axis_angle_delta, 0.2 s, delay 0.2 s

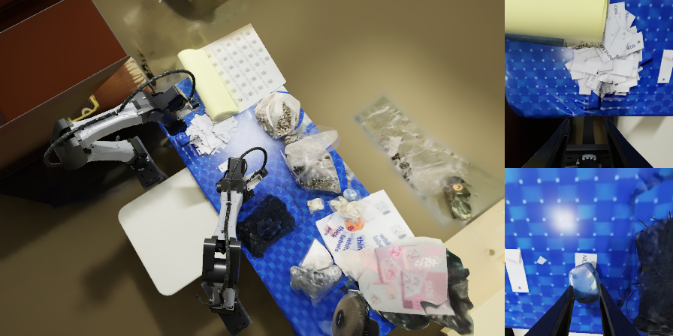R 278 -7 36, 23 4 -97, 1 -100 -4, 34. L 208 314 114, 24 0 -97, 0 -100 0, 48. Camera 185 -204 1256, 13 20 -97, 83 -56 0

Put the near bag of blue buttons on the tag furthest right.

right position: 0.5 0.3 -1.5; rotation: -0.89 -0.10 -0.44 2.3; gripper: 2.9
left position: 0.0 0.0 0.0; gripper: 4.8
